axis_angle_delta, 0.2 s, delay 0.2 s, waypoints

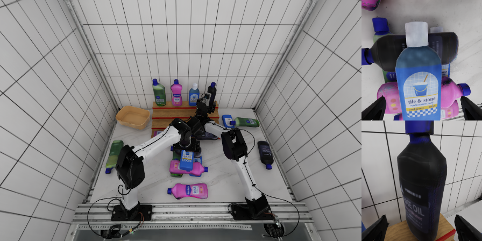R 652 -144 190, 89 -45 0, -45 -89 -1, 84. L 276 17 162, 13 -13 -98, -14 -98 11, 92. Camera -120 54 889, 64 0 -76, 0 -100 -1

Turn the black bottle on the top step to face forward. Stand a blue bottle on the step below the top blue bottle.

right position: 0.0 0.3 -0.6; rotation: -0.42 0.88 -0.24 1.1; gripper: 8.3
left position: -0.4 0.1 0.1; rotation: 0.61 0.75 0.27 1.0
